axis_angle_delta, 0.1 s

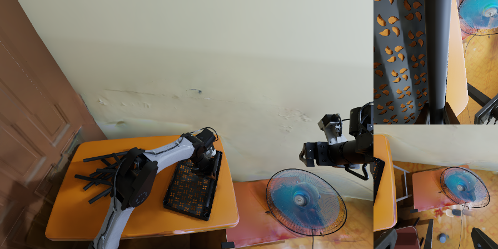R 283 -353 310, 49 -1 -87, 0 -100 1, 92. L 332 -51 55, -10 -48 -87, -20 -85 49, 16. Camera -85 34 819, 68 4 -73, 6 -100 0

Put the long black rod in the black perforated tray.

right position: 0.0 0.0 0.0
left position: -0.2 0.1 -2.9; rotation: 0.72 0.69 -0.04 1.4; gripper: 0.0
